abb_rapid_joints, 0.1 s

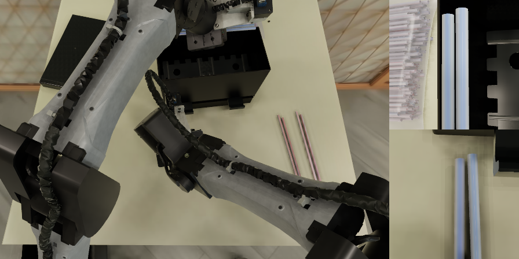R joints 47 108 63 -18 18 33, 327 40 33, 52 9 -85, 16 -99 -1, 33. L joints -25 127 130 -55 12 61, 496 -46 215, 45 -45 -77, -88 -10 -46, 12. Camera 111 28 641, 37 -5 -93, -3 -100 4
T_ROB_R: MoveAbsJ [46.8,107.7,62.7,-18.2,18.5,33.4], vmax, fine, tool0;
T_ROB_R: g_MoveTo 33.1;
T_ROB_L: MoveAbsJ [-25.3,127.2,130.2,-55.3,12.0,61.5], vmax, fine, tool0;
T_ROB_L: g_MoveTo 12.1;

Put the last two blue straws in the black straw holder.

T_ROB_R: MoveAbsJ [46.9,107.2,62.4,-18.1,18.8,33.8], vmax, fine, tool0;
T_ROB_R: g_MoveTo 33.9;
T_ROB_L: MoveAbsJ [-25.4,128.0,130.7,-54.9,12.8,61.6], vmax, fine, tool0;
T_ROB_L: g_MoveTo 10.1;
